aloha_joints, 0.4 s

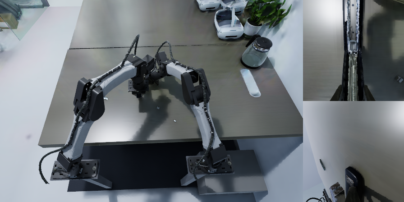R joints 20 147 116 -34 -49 31, 481 2 20, 0 80 -60, 0 -60 -80, 0. L joints -41 134 122 -77 -3 -41, 356 17 80, 6 2 -100, 2 -100 -2, 26. Camera -150 -26 833, 52 -2 -85, -4 -100 1
[-0.707, 2.336, 2.136, -1.340, -0.052, -0.724, 0.28, 0.356, 2.566, 2.025, -0.599, -0.847, 0.545, 0.00]

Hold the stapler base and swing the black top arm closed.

[-0.706, 2.329, 2.124, -1.333, -0.057, -0.724, 0.70, 0.352, 2.573, 2.026, -0.608, -0.832, 0.557, 0.00]
